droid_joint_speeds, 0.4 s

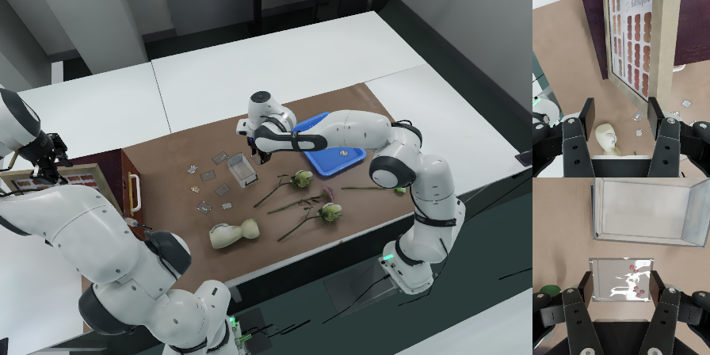R joints 31 32 7 -82 0 115 -69, 564 29 116, -3 6 -100, 96 28 -1, 60. L joints 39 0 -19 -73 0 74 -50, 473 630 465, 0 0 -100, 96 -27 0, 55. Camera -121 250 1150, 48 -18 -86, -35 -94 0

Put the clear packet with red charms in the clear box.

[0.17, 0.43, -0.01, 0.72, -0.01, -0.29, 0.18, 0.48, 0.00, 0.00, 0.00, 0.00, 0.00, 0.00, 0.00, 0.37]
